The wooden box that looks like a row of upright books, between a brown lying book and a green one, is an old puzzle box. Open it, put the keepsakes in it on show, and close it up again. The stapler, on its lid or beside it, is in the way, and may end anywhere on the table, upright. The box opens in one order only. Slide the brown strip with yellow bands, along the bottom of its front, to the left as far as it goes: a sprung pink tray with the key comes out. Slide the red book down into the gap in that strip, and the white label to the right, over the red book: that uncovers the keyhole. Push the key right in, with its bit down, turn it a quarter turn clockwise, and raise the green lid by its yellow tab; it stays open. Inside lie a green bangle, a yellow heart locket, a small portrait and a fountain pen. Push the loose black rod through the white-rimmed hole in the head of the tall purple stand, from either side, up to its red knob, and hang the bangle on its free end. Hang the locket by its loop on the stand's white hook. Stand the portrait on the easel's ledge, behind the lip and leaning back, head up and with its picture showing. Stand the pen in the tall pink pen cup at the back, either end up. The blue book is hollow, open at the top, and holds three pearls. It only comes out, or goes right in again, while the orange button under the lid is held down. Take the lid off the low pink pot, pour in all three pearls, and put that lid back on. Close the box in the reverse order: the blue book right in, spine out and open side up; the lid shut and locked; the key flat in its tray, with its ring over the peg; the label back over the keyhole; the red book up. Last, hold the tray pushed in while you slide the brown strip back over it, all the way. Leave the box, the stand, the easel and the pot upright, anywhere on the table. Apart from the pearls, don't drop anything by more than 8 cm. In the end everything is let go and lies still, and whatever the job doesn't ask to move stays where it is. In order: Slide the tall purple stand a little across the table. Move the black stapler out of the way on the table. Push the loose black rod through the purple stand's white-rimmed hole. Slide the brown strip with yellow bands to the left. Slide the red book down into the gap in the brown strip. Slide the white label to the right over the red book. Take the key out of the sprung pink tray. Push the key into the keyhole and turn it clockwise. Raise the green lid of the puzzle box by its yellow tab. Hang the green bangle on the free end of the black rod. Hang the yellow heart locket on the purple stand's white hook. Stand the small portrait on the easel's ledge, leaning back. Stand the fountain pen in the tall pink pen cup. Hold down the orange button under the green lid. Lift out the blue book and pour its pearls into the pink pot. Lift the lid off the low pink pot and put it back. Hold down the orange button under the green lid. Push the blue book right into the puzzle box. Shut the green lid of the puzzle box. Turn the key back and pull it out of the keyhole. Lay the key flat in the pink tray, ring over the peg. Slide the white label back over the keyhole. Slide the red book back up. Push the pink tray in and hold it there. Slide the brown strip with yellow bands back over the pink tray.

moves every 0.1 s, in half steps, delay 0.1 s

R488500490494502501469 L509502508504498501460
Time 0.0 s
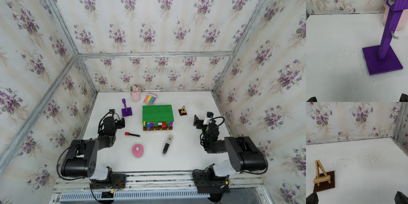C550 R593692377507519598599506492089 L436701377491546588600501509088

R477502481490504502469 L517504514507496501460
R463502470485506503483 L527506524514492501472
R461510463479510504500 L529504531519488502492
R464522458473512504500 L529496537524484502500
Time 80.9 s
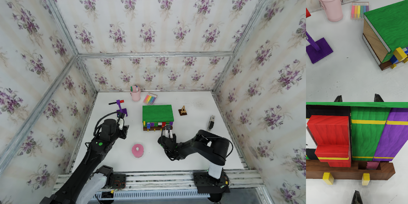C550 R530717358497548588600498505000 L461680351527559576595499467039

R483502515
R479504519
R482506519498504499500
R480506515
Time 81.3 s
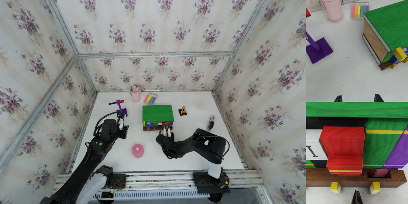C550 R526717361497547588600499504000 L461680351527559576595499467039

R478508508
R476508501
R474508497
R468504498
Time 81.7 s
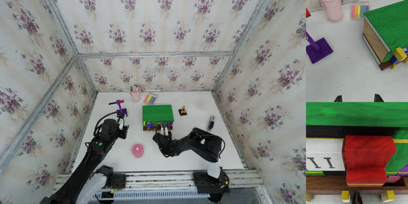C550 R523718362499547588600497503000 L461680351527559576595499467039

R467502496
R461502497
R460502499496498505500
R466502498495498506500
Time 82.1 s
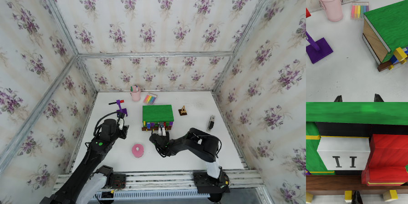C550 R519718362501547588600495501000 L461680351527559576595499467039

R468502498497498507500
R470502499497498507500
R467502499497496507500
R470502499497496507500
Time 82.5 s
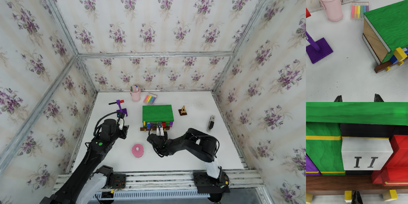C550 R516718362502547588600494501000 L461680351527559576595499467039

R473504499497496507500
R473504499497496507500
R476502498497496507500
R478504498497496507500
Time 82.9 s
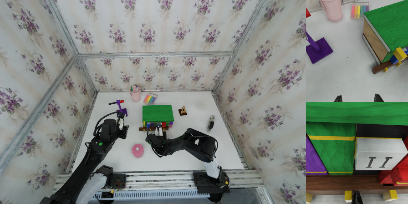C550 R515718362502547588600494501000 L461680351527559576595499467039

R481504498497496507500
R483504499497496507500
R482502501497496507500
R483504499497496507500
R481504498497496507500
R481502498497496507500
R481504498497496507500
R480502499497496507500
R478502498497496507500
R477502497497496507500
R473502496497496507500
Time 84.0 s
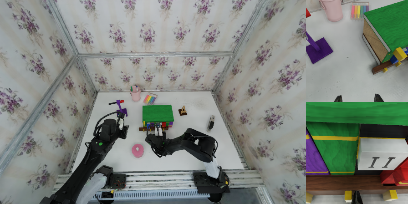C550 R515718362502547588600494501000 L461680351527559576595499467039

R473502496497498507500
R474500497497498507500
R481502498497498507500
R483502496497496507500
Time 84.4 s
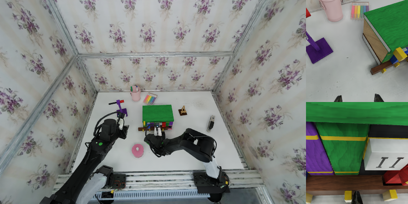C550 R514718362503547588600494500000 L461680351527559576595499467039

R481500498498496509500
R481502498498496509500
R481502498498496509500
R481502498498496509500
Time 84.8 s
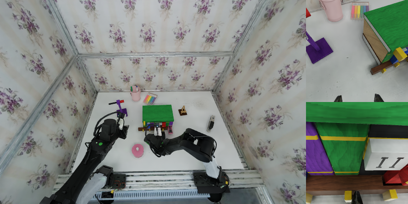C550 R514718362503547588600494500000 L461680351527559576595499467039

R481500498498496509500
R481500498498496509500
R483500499498496509500
R484502497497496507500
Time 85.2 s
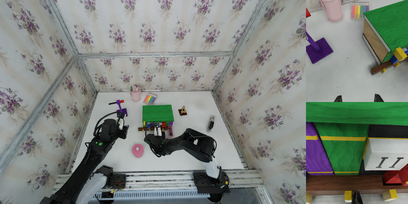C550 R514718362503547588600494500000 L461680351527559576595499467039

R483502499498496509500
R483500499498496509500
R484502497497496507500
R490502497497496507500
R495502493497496507500
R513502484498496506500
R530502473497496507500
R540476457505496507500
